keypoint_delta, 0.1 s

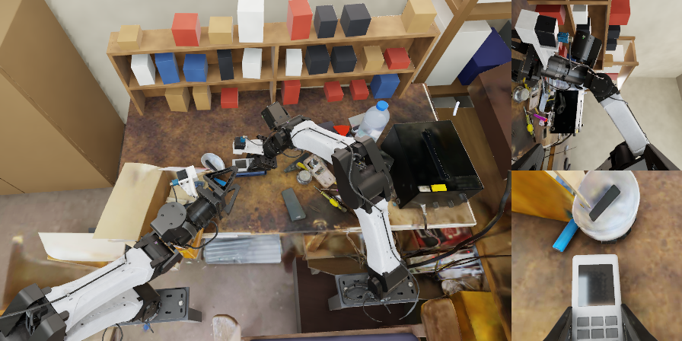R -27 860 487, -63 78 -6, -8 1 100, 44. L -60 668 330, 66 2 75, 2 -100 1, 93. Camera 914, -1 88 47, 100 1 0

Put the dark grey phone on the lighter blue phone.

R500500500499500510501500490 L499499500499493500500502500
